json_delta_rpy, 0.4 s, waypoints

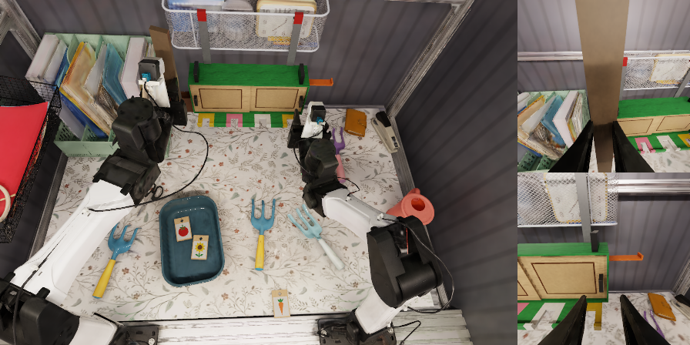R 525 -182 260, 100 0 2, 0 -100 -3, 42. L 497 151 400, 100 -7 -7, -7 -100 -2, 26. Camera 12 -1 908, 46 -7 -89, -4 -100 5

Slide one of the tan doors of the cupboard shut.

{"right": {"position": {"x": 4.6, "y": 4.9, "z": -13.8}, "rotation": {"roll": -1.6, "pitch": 0.6, "yaw": -0.5}}, "left": {"position": {"x": 4.0, "y": -1.2, "z": 12.9}, "rotation": {"roll": -1.0, "pitch": -2.2, "yaw": -0.3}, "grip": 0.00}}
